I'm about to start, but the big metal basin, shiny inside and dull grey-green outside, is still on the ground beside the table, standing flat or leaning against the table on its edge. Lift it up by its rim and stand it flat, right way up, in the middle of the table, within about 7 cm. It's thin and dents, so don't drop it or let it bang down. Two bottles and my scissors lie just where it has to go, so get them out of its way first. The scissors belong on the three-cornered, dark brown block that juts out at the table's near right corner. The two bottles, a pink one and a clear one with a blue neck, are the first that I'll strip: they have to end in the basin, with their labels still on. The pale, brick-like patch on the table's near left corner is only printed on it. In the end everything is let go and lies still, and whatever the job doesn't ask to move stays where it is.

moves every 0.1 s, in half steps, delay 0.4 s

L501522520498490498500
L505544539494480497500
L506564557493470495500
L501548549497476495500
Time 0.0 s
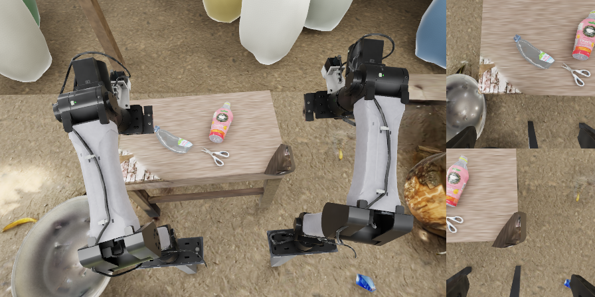C559 R568636357496588547600502505092 L441633347495586550600502508092

L495544554498470498500
L494544556500466498500
L501558567499464496500
L499548550498472498500
L497546552498470498500
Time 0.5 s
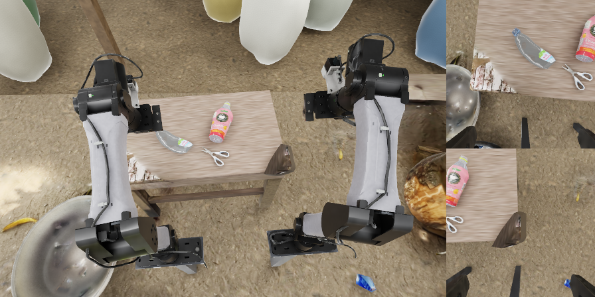C559 R568636357496588547600502505092 L442643354492589544598499519092

L499546554498466498500
L503560563496464497500
L501548549496472497500
L499546548498470498500
L499546550498468498500
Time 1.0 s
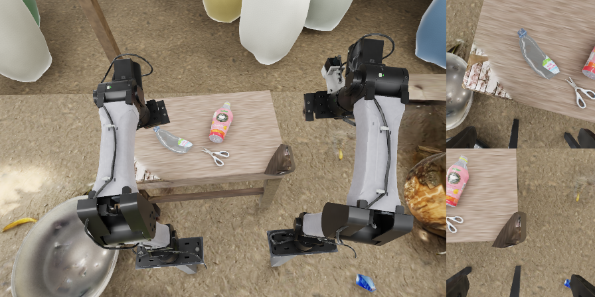C559 R568636357496588547600502505092 L443653363487591539594498535092

L504560561496464497500
L503542549498472500500
L501534553502470500500
L500530559504466499500
L501540565502464498500
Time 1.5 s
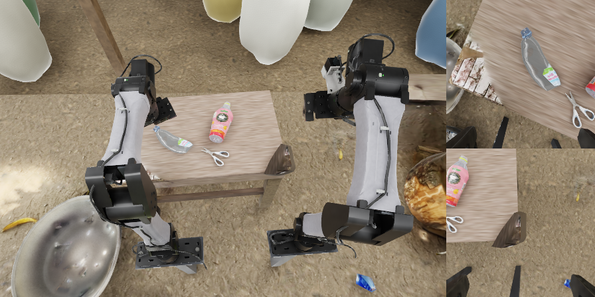C559 R568636357496588547600502505092 L444666372484594530586499551092

L502560561496462497500
L503564553494462497500
L499554548496464499500
L499546538498468500500
L496540528500474502500
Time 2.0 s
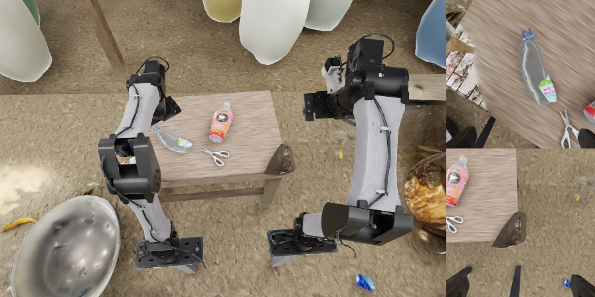C559 R568636357496588547600502505092 L444677382482596522575499566092

L497534520500478502500
L498528518500482502500
L498526516500484502500
L498520516500488502500
L496518514499490504500
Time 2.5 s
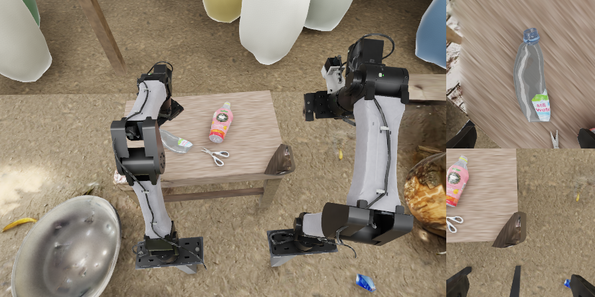C559 R568636357496588547600502505092 L444688388481597516563500578092

L496516514499490504500
L496518512497490504500
L496518512497490504500
L497512510497492504500
L495506507499496504500
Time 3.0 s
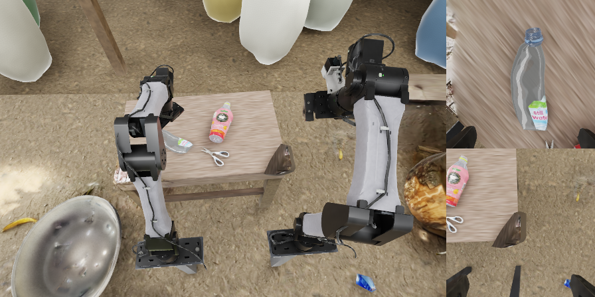C559 R568636357496588547600502505092 L444693389480597514557500582092

L497502506
L495500505
L496500501
hold
hold
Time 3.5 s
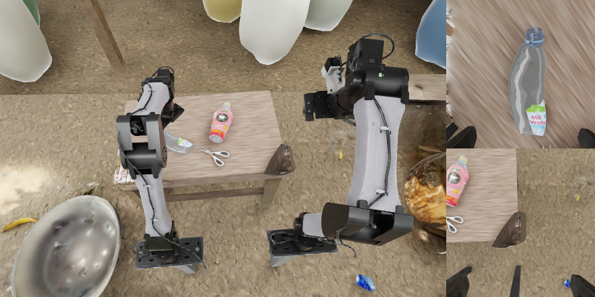C559 R568636357496588547600502505092 L444695390481597513555500584092

hold
hold
hold
L502502498
hold
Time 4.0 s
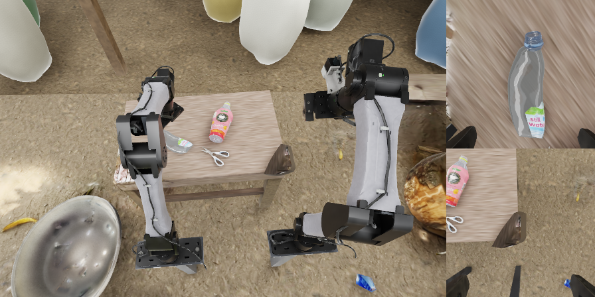C559 R568636357496588547600502505092 L443695391479597514554500584092

hold
L503502496
L501502496
L501502496
L501502496
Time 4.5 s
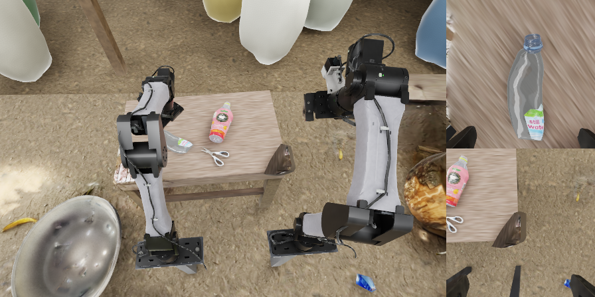C559 R568636357496588547600502505092 L443695392478597514554500584092

L501502496
L501502496
hold
L496530499498498500495
L490560501498498500495
L490562503
L485578504
L480580511
L482560512
L482562512
L480558513
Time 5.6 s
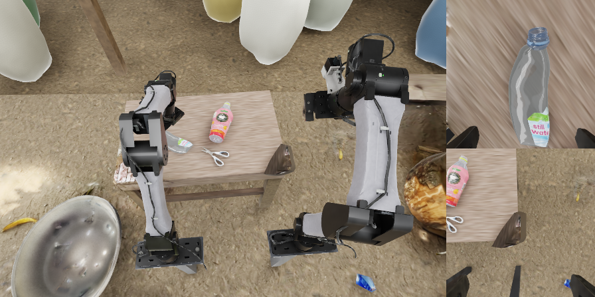C559 R568636357496588547600502505092 L443703390479597510554504584088

L478554511
L479554507
L479546505
L481540505
L481538505
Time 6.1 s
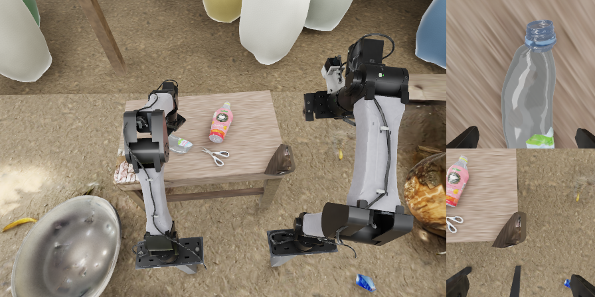C559 R568636357496588547600502505092 L443714392478597511554503584088

L484532502
L484530500
L484530498
L484532498
L484532496
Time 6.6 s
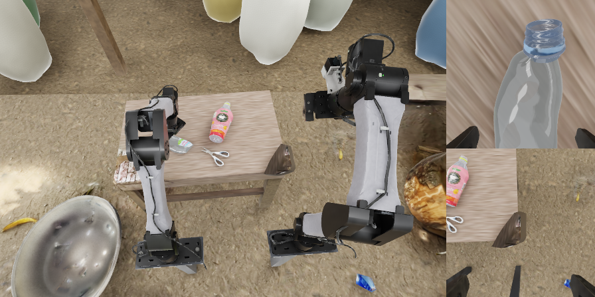C559 R568636357496588547600502505092 L442719393478597511553502585088

L484526496
L484520496
L486514496
L487514494
L487514494
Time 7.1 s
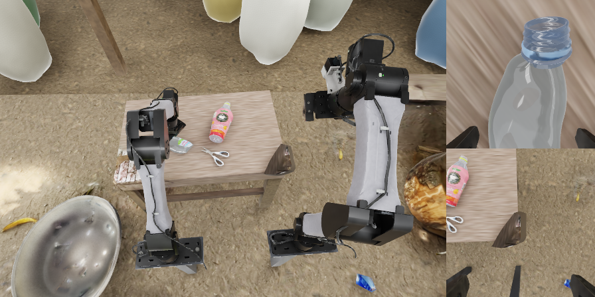C559 R568636357496588547600502505092 L441723393478597511553502585088

L487514494
L488510496
L494506499
L500504502
hold
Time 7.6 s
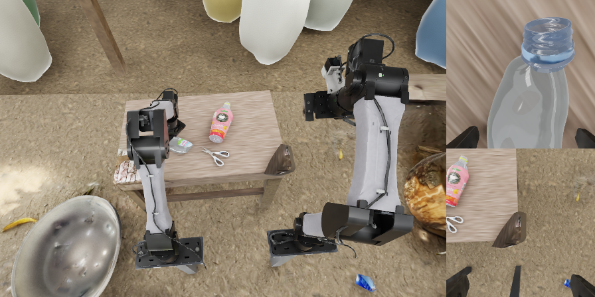C559 R568636357496588547600502505092 L440724393478597512553502585088

hold
hold
hold
L502500498498500498495
L502500498498500498495
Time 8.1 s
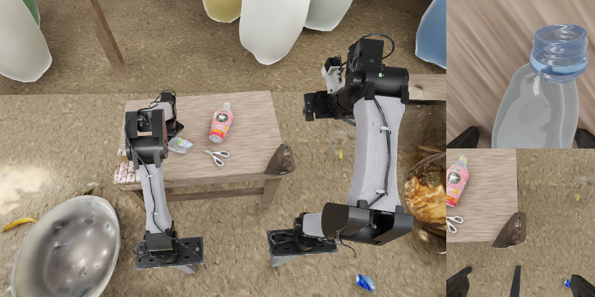C559 R568636357496588547600502505092 L439725393478597512554502584088

L502500498498500498493
L502500500500500498493
L502500500500500500493
L500500500500500500493
L500500500498500500493
L500500498498500500493
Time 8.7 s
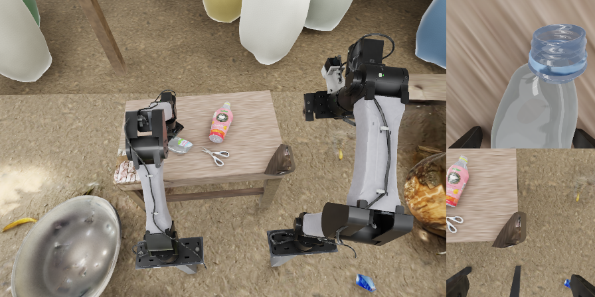C559 R568636357496588547600502505092 L439725393478597513554501584080

L500498498498500500493
L500500498498500500493
L498498498498500500493
L500498498498500500493
L500498498498500500495
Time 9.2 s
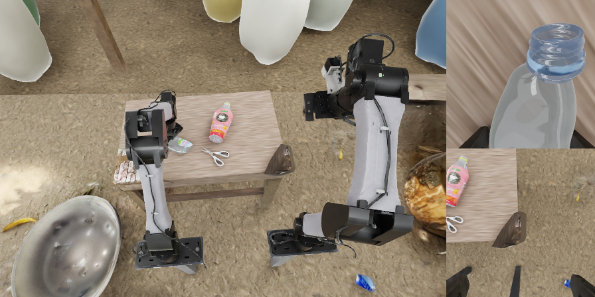C559 R568636357496588547600502505092 L439725393479597513554501584066

L498500498500500500495
L498500498500500500506
hold
hold
hold
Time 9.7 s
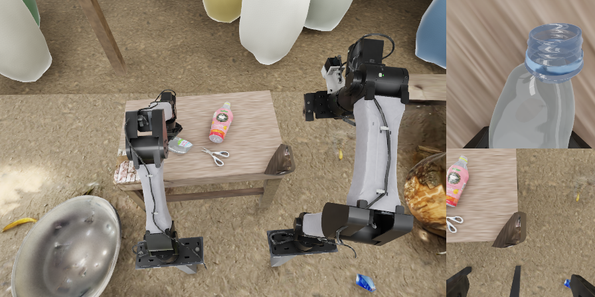C559 R568636357496588547600502505092 L439725393479597513554501584064

R477518505498492498500 L500480498
R453536508496482497500 L500462498
R438548512495476495500 L500448498
R434546513499476496500 L487430492500512500500
R435540515503476494500 L473412492504522501500
R437540516503478494500 L464398495510530499500
R437536516505478495500 L456402494512534500500
R437538520505480497500 L459422486510538499500
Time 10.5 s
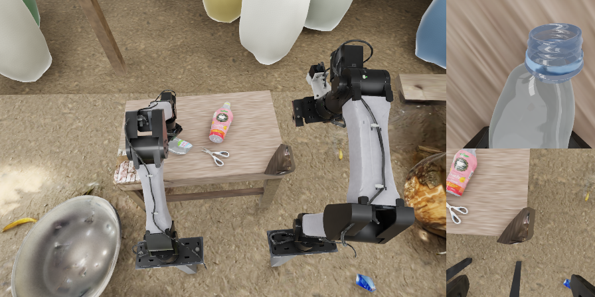C559 R559644358491591541598502518092 L439724391479597508555505583064

R439542520503480496500 L462444481508538499500
R436546522501480496500 L459460474506540499500
R434552523499478496500 L451462477510542499500
R434554523497478495500 L446458484516540500500
R434554521497478495500 L441456490518542500500
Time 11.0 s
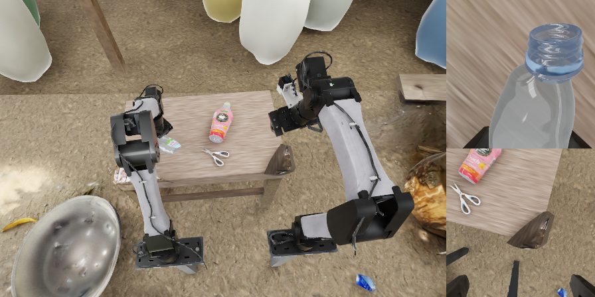C559 R545653359485592537593500536092 L430714387482598511568504573064

R433554521497476494500 L440456496522544503500
R433554519499476494500 L442458498522544503500
R431556519497474494500 L446462497522544503500
R433556519497472494500 L448464499522544503500
R433556519499472494500 L451464501522544505500
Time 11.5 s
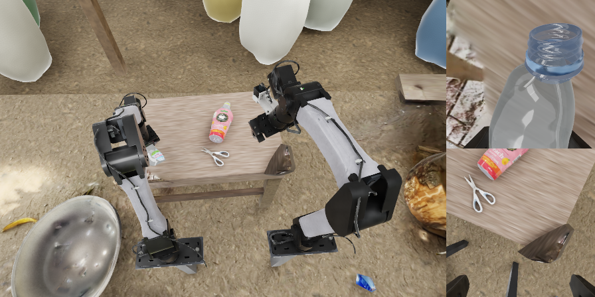C559 R532664362482593531586500551092 L418714376488599510582504557064

R433556517499470494500 L449472501522544505500
R431558515499468496500 L447478501522544505500
R433558515497468495500 L448484499520542505500
R435562515497468495500 L459504504520538505500
R437560516497466495500 L472524510518534504500
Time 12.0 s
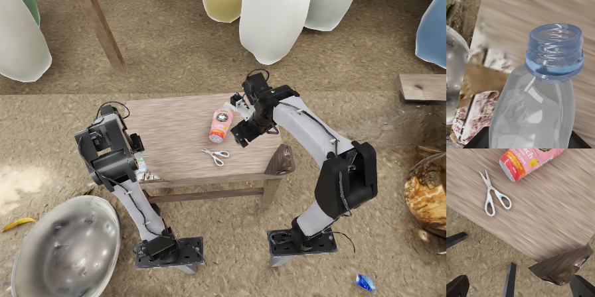C559 R519674365480595525578500563092 L408715370493599512592501540064

R439552516498468498500 L484538514516528504500
R454528514500476502500 L491532519514520502500
R462522513501480504500 L495522520512512502500
R468520512501482504500 L494508525514508504500
R468526510500482502500 L497506524514506504500
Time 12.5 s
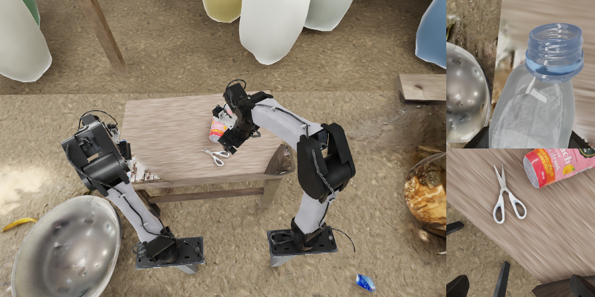C559 R509688366481597517565499576092 L399717365496598517598500521064

R469528506498482502500 L497508522512504502500
R471524502498484502500 L500508518512502502500
R473516502497486504500 L500506518510502501500
R475514503497488504500 L500504518512502502500
R476516501497488504500 L499504520512502502500
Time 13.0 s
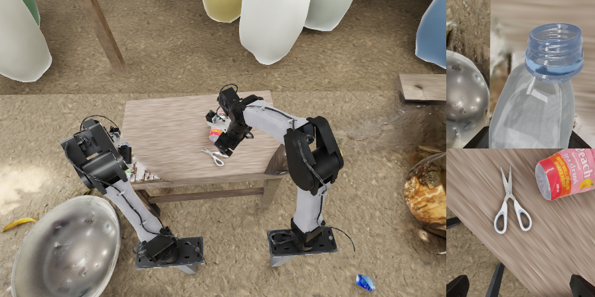C559 R505695368481597515557499582092 L398721365497598518599500515064

R476516501498488502500 L500504518510502501500
R476514501498488502500 L500504518510500499500
R480510499498490502500 L500502516510500499500
R482506500497492504500 L500500518510500501500
R484500500497494504500 L500498518512500502500
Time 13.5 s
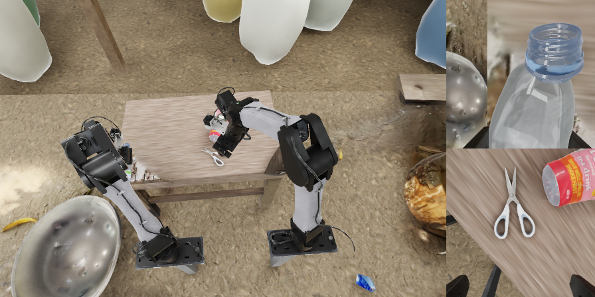C559 R503699369480597514553499585092 L398723365497598519599500514064

R484500500497494504500 L500498518512500502500
R486500498498494502500 L500498516510500501500
R486500498498494502500 L498494514508500501500
R488500496 L499494510
R493502495 L499494504
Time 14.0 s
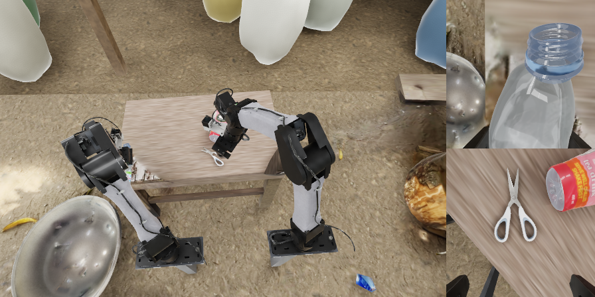C559 R502700369480597513551499586092 L398724366497598520599500514064

R497502495 L502496500
L500494500
R503500496 L500494500
R503500496 L500494500
R503500496 L500494500
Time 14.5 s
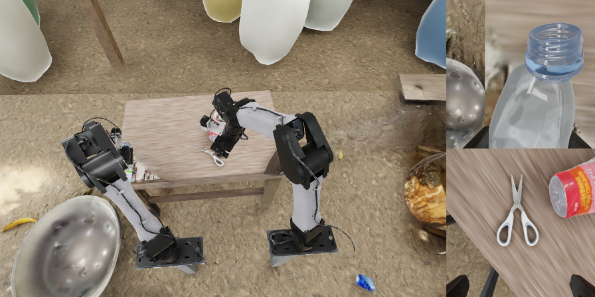C559 R500700369479597512549500587092 L398724367497597523599499514064

L500494500
L500496500
L500494500
L500494500
L500496500
L500496500
L500496500
L500496500
L498496500
L498496500
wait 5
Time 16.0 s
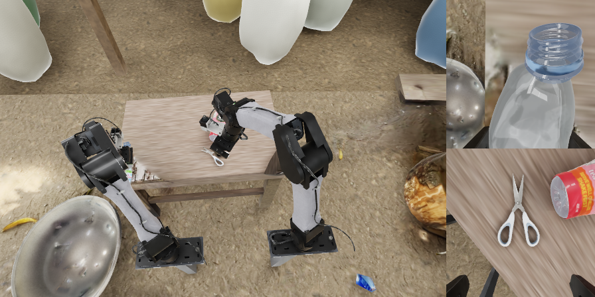C559 R500700369479597512549500587092 L398724367497597523599499514064

R494530501
R488558500500502500500
R488572498
R490584501
R491578507502506502500
R490570511504506503500
R493550509504506503500
R493542507504506503500
R495538507504504503500
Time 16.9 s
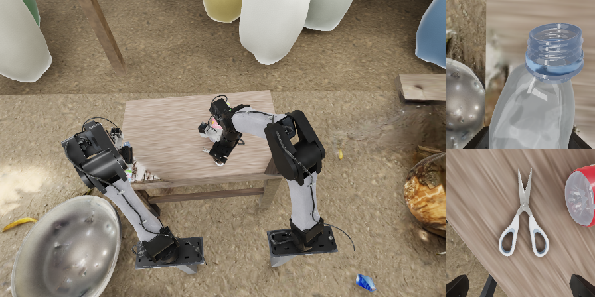C559 R498711368480598509548501588092 L398724367497597524599500514064

R497542504
R502542500
R502538498
R502534498
R500534498
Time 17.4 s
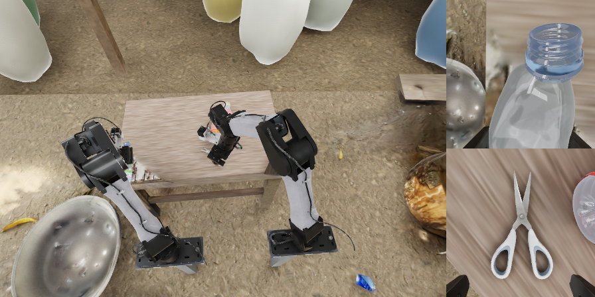C559 R496717370479597511548501588092 L398724367497597524599500514064

R503536496
R503532496
R505526497
R505520495
R505518495
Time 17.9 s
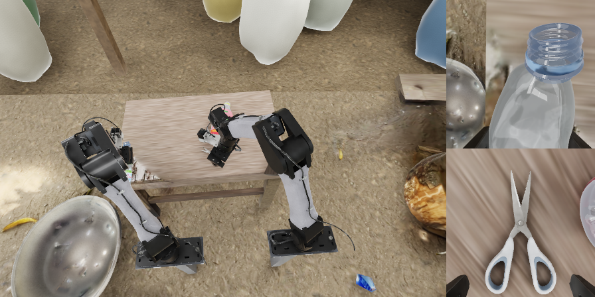C559 R496721371479597511548501588092 L398724367497597524599500514064

R507518495
R507514495
R504508499
R502504502
hold
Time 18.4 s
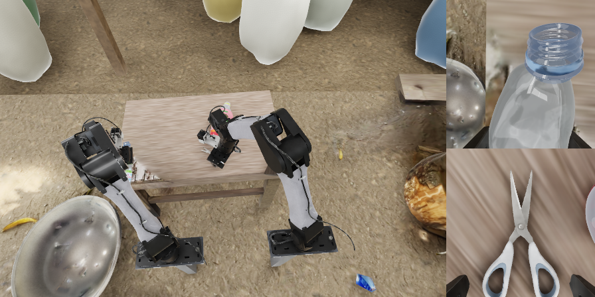C559 R496723370478597511549501587092 L398724367497597524599500514064

hold
hold
hold
hold
R502500500500502500495
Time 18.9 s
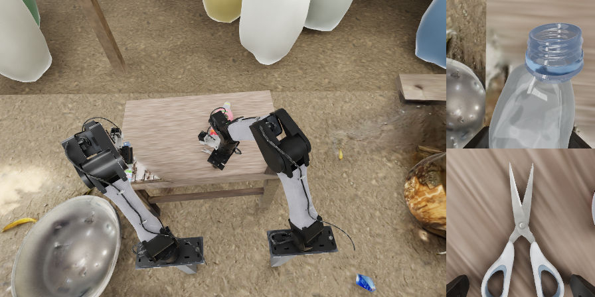C559 R496724370478597512550501587092 L398724367497597524599500514064

R502500500500502500495
R502500498500500500491
R502500500500500500491
R500500500500500500491
R500498500500500500491
R500498500500500500491
R500498500500500500491
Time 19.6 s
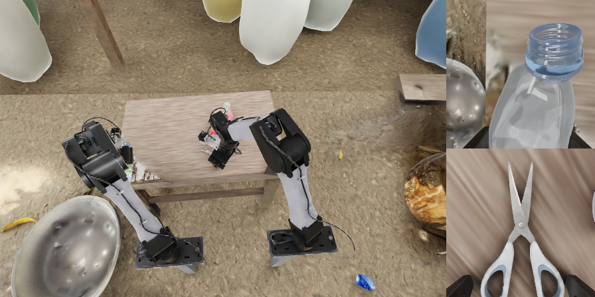C559 R496725370479597512550501587083 L398724367497597524599500514064

R500498498500500500491
R500498500500500500491
R500498500500500500491
R500498498500500500491
R500498498500500500491
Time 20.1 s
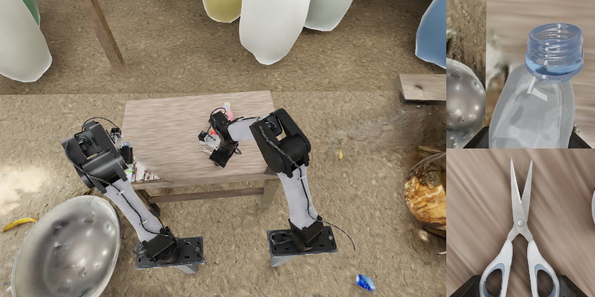C559 R496725370479597512550500587065 L398724367497597524599500514064

R500498498500500500491
R500498498500500500491
R500498498500500500491
R500498498500500500495
R500498498500500500495
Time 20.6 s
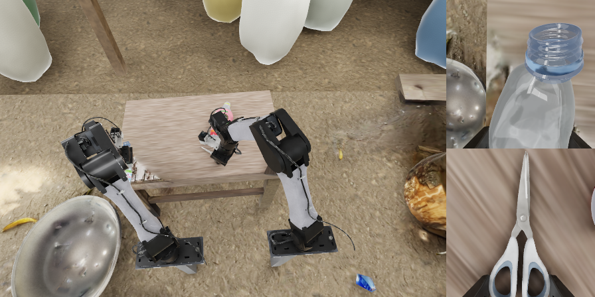C559 R496725370479597512550500587050 L398724368497597524599500514064

R500498498500500500495
R500500498500500500506
hold
hold
R502472498
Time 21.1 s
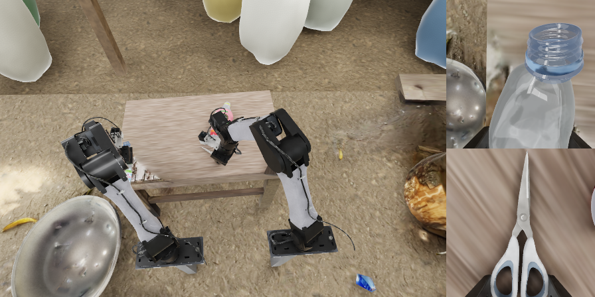C559 R496725370479597512550500587049 L398724368497597524599500514064

R502446500500502500500
R508420499500518500500
R512394504504534501500
R517386508508544503500
R525390509508550503500
R538410503504554501500
R553428497502556498500
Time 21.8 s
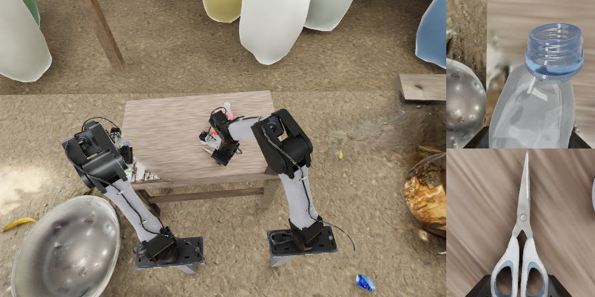C559 R498722368480598510553502584049 L398724368497597524599500514064

R568446491500556498500
R578456489502556498500
R592464492502558498500
R596470495504558499500
R596472495506556501500
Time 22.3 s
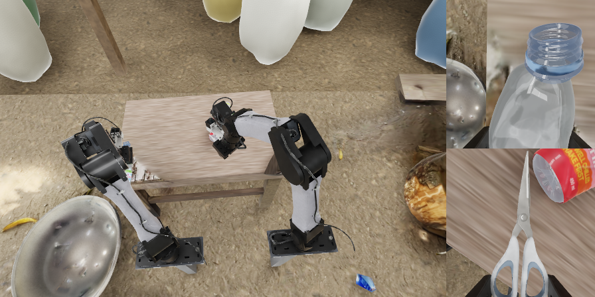C559 R503706367484597518577501564049 L398724368497597524599500514064

R596474493506556499500
R594474495508556499500
R593476497508556499500
R591480496508554499500
R587482496508554499500
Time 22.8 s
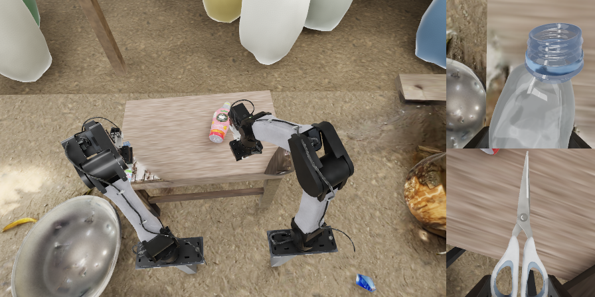C559 R519704363491598520593501537049 L398724368497597524599500514064

R581488497508554499500
R575492498508554497500
R577504500508554497500
R572510504510550497500
R559508510512540498500
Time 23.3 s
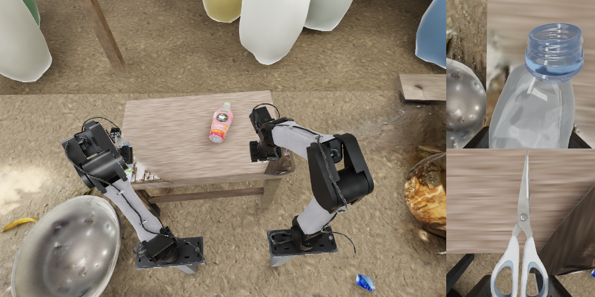C559 R538704358500598521600500500049 L398724368497597524599500514064

R540510520514528498500
R524510528516520498500
R521514527514516498500
R519516525512516498500
R517516525510514497500
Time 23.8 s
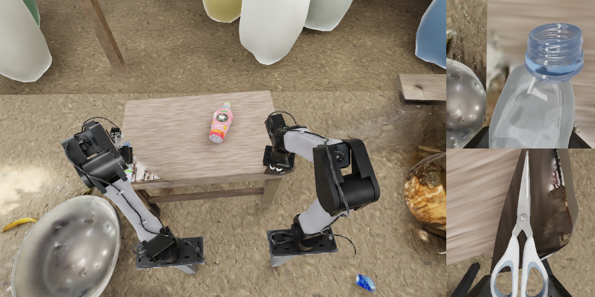C559 R550710354507598517596498473049 L398724368497597524599500514064

R515516522508510497500
R513516522506508497500
R513514520506506497500
R511516520506504497500
R512514518506504497500
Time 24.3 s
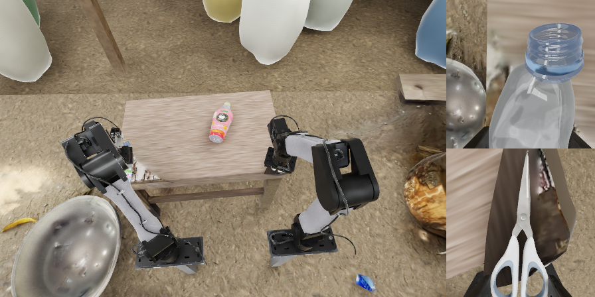C559 R551714354507598520594500467049 L398724368497597524599500514064

R511510520506504497500
R511502520505504497500
R511500520505504497500
R512498518505504497500
R510496517505504497500
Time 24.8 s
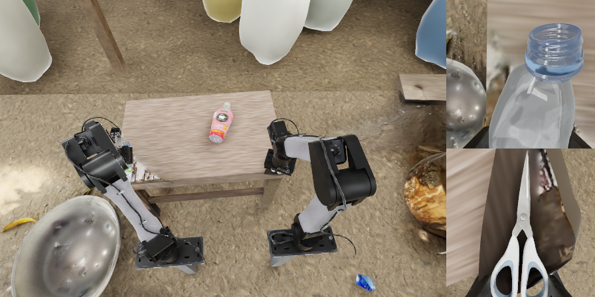C559 R551717355507598521594500466049 L398724368497597524599500514064

R510496517505504497500
R508496517505502497500
R506494515
R502492514
R500492512
